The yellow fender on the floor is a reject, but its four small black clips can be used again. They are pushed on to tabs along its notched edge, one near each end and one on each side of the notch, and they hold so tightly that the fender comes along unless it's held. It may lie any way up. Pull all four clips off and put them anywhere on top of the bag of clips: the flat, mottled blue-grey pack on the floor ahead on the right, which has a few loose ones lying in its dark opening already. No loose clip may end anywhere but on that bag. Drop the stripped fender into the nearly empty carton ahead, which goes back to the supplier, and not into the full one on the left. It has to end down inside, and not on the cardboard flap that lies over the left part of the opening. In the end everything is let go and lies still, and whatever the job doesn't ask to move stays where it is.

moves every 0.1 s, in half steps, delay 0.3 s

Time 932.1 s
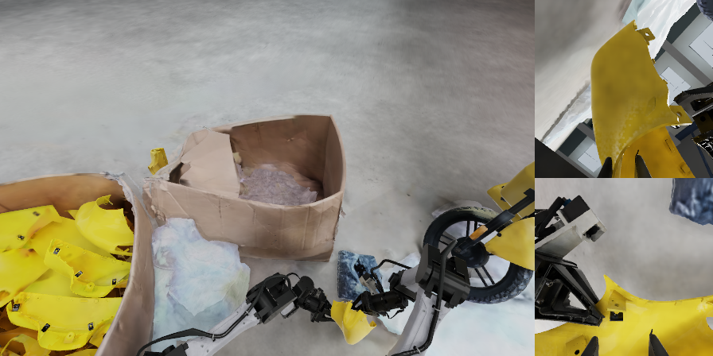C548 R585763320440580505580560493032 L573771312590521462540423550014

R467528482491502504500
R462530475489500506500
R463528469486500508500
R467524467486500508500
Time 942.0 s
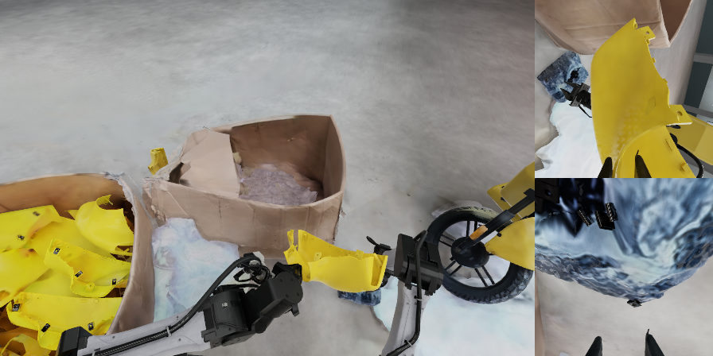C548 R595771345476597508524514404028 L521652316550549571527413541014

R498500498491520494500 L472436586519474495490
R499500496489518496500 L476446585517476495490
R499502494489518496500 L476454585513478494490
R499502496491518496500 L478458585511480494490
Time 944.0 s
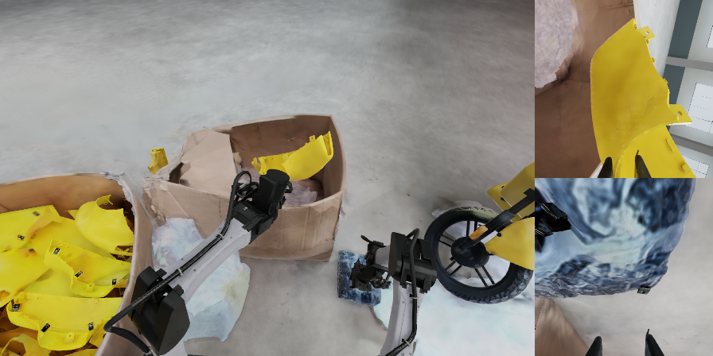C548 R591771346477597504480500402028 L507646387511538592498408539014

R498516487489508492500 L493454546514490490490
R496518487489508492500 L491454549514490490490
R498516487489506492500 L489460535511490494490
R501516486491506492500 L489464528511492494490
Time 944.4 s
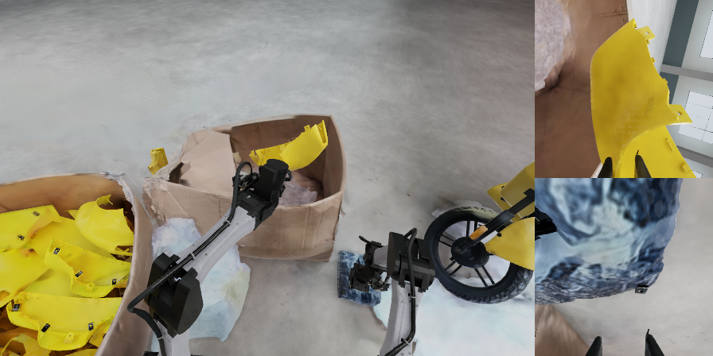C548 R590772345478597503474497404028 L506645396507536593494407536014

R500514488491504492500 L491462525511492494490
R501514486491504492500 L489462524511492494490
R499516486491504492500 L487462524511492496490
R501514486491502492500 L488464520511492496490
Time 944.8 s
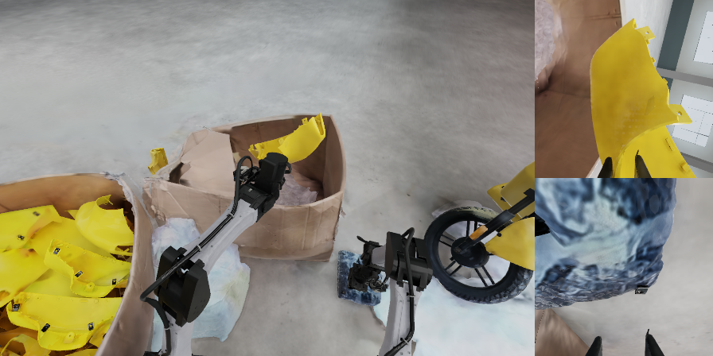C548 R589773345479598502470496405028 L505645402506534594492406534014

R501514486491502492500 L488464520511492496490
R500514488493502493500 L488464518511492496490
R500514488493502493500 L488464518511492496490
R501514486493500493500 L490464512511492496490
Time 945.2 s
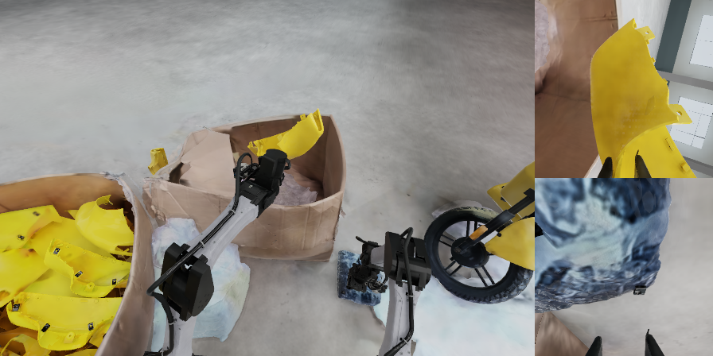C548 R589773345479598502468495405028 L505644405504533594491406533014

R502514488493500493500 L489464506511494498490
R502512488493500493500 L489464502511494498490
R502512488495498495500 L489462502511494498490
R502508490495498495500 L489464502509494498490
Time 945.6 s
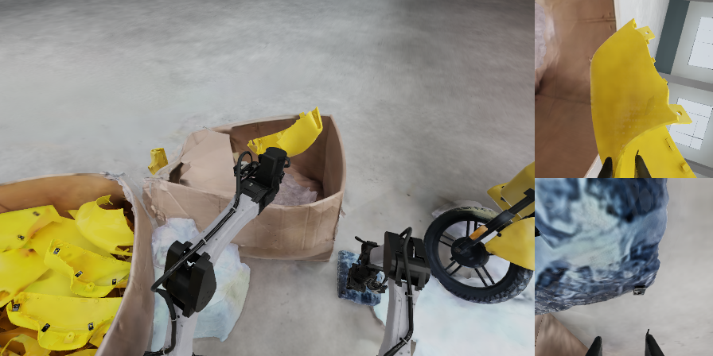C548 R589774345480598501467494406028 L504644407504532595490406532014

R503504493 L489464502509494498490
R503502496 L491466502509494498490
L492478500506496499490
L494488499
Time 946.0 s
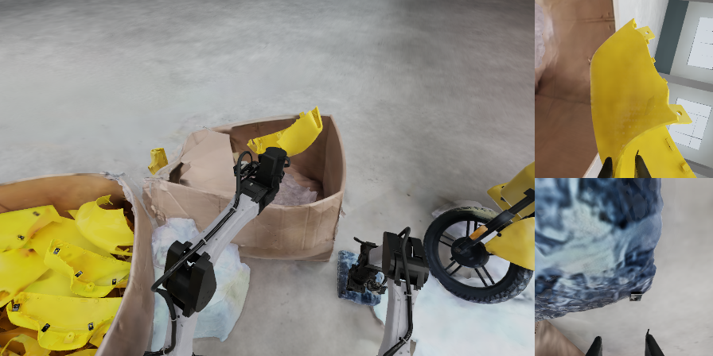C548 R589775344482598499467493406028 L504643408503531595489406531014

L496492499
L498494498
L500494498
L500494498
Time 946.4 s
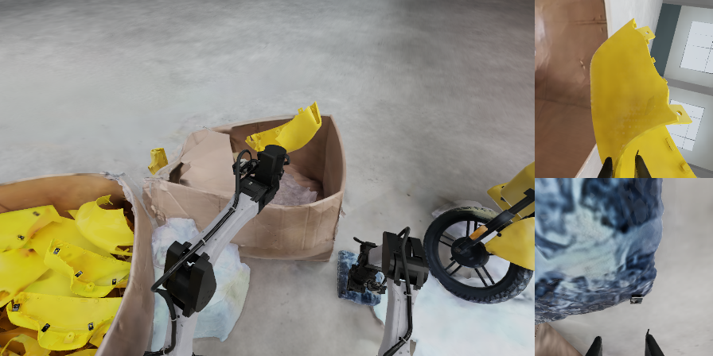C548 R589775344483599499467493406028 L503641408502528596488405528014

L500494498
L500496498
L500494498
L500496498
L500496498
L500496498
L500496498
R495510495 L500496498500500498540
R490518490 L501494496500500498540
R485530483 L501494496500500498540
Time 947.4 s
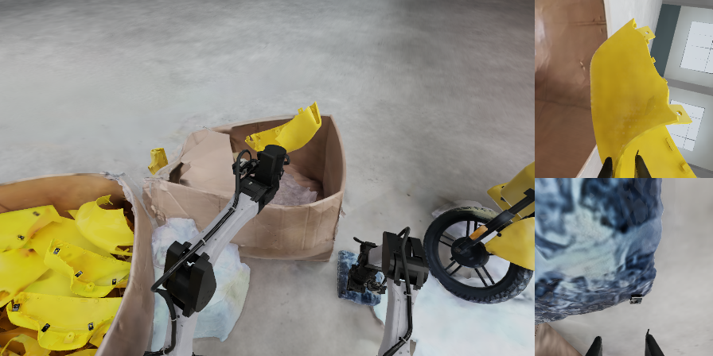C548 R589775344483599499467493406028 L503641408501528596489405528014

R481536480 L501494496500500498518
R482540476 L502490490500500498509
R482542474 L501486484
R488534479 L504474470
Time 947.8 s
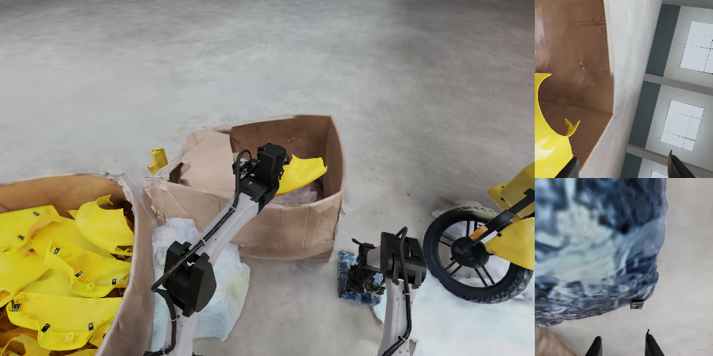C548 R588779344483599500468495405028 L503640408501528596488405528069

R490526486 L503472462
R495516495 L503476460
R496510501 L510492467
R497506504 L511502474
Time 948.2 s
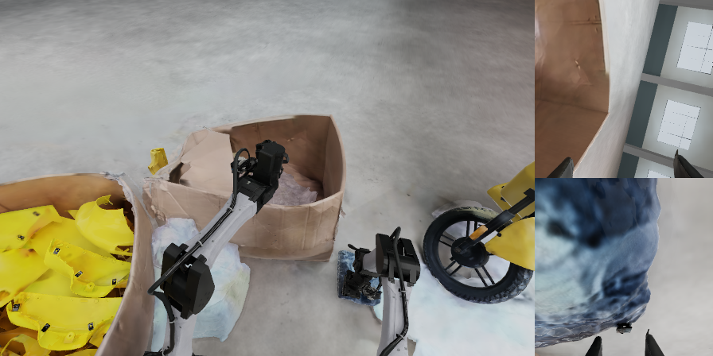C548 R586785341483598497468492406028 L502635406501526596487404526070

R499506504 L510510478493500505500
R497506504 L510510478493500505500
R497508504 L510504479
R497508504 L510500479
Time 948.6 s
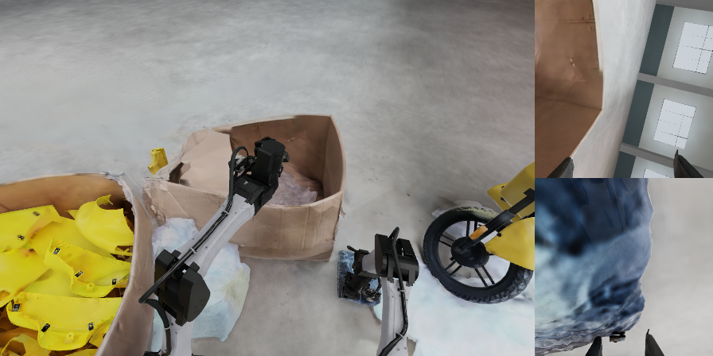C548 R586786340483598497468492406028 L502631402501526597487404526070

R497510504 L508498479
R497510504 L508496477
R497510504 L510500481
R497510504 L508504487
